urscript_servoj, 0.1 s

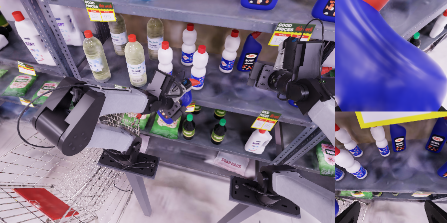R joints 19 50 50 -35 8 15, 286 -158 249, 82 12 -56, 6 -99 -13, 92. L joints -21 61 18 -3 3 19, 261 120 60, 64 -30 -71, -58 -79 -20, 87. Camera -249 22 672, 60 16 -79, 26 -97 0
servoj([0.3289, 0.8751, 0.8741, -0.6039, 0.1474, 0.2589]) # right
rq_move(0) # right
servoj([-0.3727, 1.0637, 0.3189, -0.0443, 0.0466, 0.3308]) # left
rq_move(15) # left

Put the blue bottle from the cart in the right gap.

servoj([0.1380, 0.8252, 0.9795, -0.6735, -0.0157, 0.0763]) # right
servoj([-0.5525, 1.1391, 0.3491, 0.1142, -0.1311, 0.1043]) # left
rq_move(125) # left
